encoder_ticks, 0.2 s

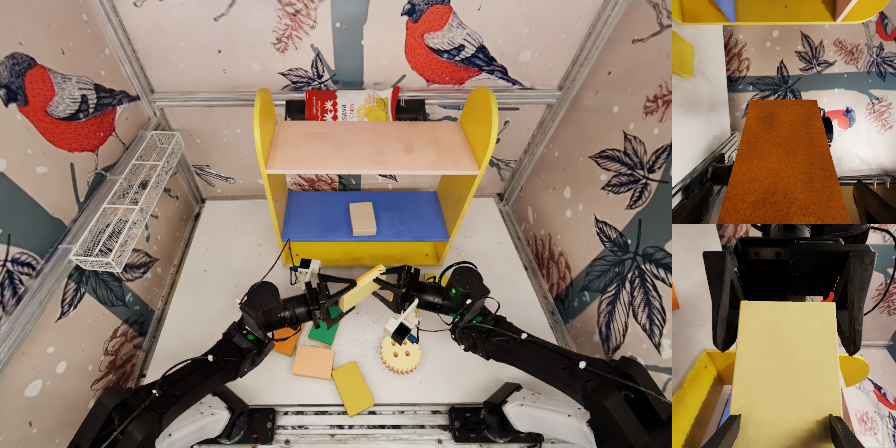R joints 33 67 28 38 -40 -91, 235 -24 264, 29 96 -1, 0 1 100, 56. L joints -35 59 23 37 40 -91, 205 31 264, 28 -96 0, 0 0 100, 94. Camera -122 57 898, 64 0 -77, 0 -100 -1
2422,2812,2371,2486,1590,1011,56,1649,2718,2311,2474,2498,1015,94

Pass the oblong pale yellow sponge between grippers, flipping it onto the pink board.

2422,2811,2371,2485,1589,1012,15,1643,2733,2320,2481,2481,1019,53
